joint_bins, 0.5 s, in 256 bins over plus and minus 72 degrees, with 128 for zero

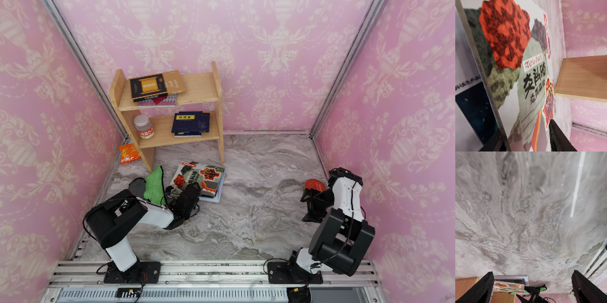R joints -31 83 61 -76 -20 67, 206 -363 112, 6 36 -93, -99 17 0, 78. L joints -43 101 31 37 -32 -96, 346 102 45, 87 -10 -48, 44 -27 86, 43. Camera -123 -57 885, 64 0 -77, 0 -100 0

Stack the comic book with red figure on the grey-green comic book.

128 128 128 128 128 128 218 122 119 116 121 120 122 122
